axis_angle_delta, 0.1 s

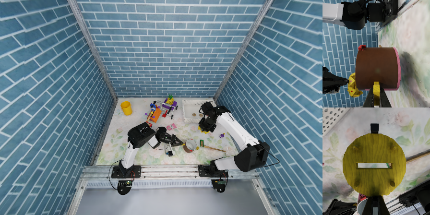R 239 -247 173, 8 -1 -100, -65 -76 -5, 10. L 176 -95 74, -23 -96 -13, 3 13 -99, 8. Camera -138 74 864, 65 -1 -76, -1 -100 1

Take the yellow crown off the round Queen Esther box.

right position: 0.0 0.0 0.0; rotation: -0.52 0.04 0.86 0.1; gripper: 0.0
left position: 0.1 0.2 -0.6; rotation: -0.60 0.13 -0.79 1.5; gripper: 0.0
